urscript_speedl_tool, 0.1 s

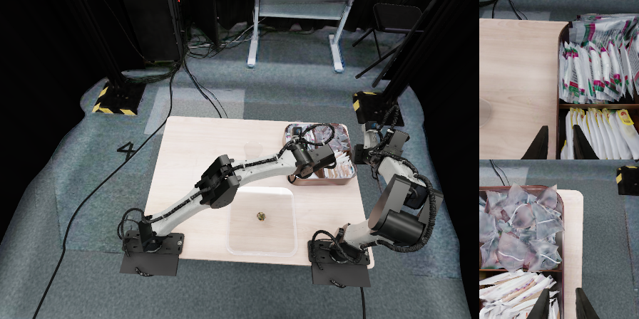R 447 811 519, -4 72 69, 100 4 3, 24. L 198 820 507, -2 69 72, 100 1 2, 23. Camera 909, 1 86 51, 100 -1 0

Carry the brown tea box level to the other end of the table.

speedl(in_tool([-0.051, 0.004, 0.047, -0.02, 0.02, 0.00]), a=5) # right
rq_move(188) # right
speedl(in_tool([-0.028, -0.012, 0.034, -0.04, 0.02, -0.04]), a=5) # left
rq_move(195) # left
